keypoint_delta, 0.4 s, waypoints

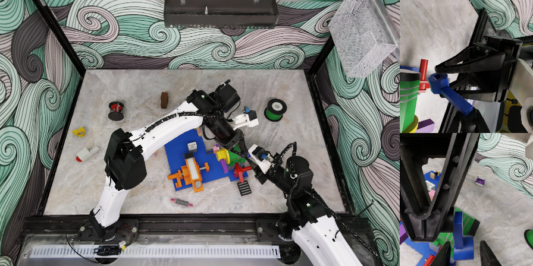R 177 727 312, -57 36 74, 70 -27 66, 33. L 143 687 300, 64 62 -44, 30 -74 -60, 15. Camera 890, 1 88 48, 100 -1 0

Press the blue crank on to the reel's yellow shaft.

R501500500498501498505499504 L486482507497512512501491489
